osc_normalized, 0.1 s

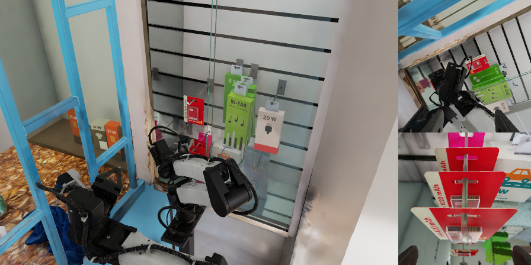R 80 -361 99, 0 -88 -48, -100 1 0, 93. L 122 9 299, 25 -97 3, -44 -8 89, 53. Camera -343 515 847, 33 -78 -53, -92 -39 0

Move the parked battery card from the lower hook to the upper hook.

[-0.004, 0.001, -0.008, 0.002, 0.004, 0.005, -1.00, 0.000, 0.000, 0.000, 0.000, 0.000, 0.000, -0.15]
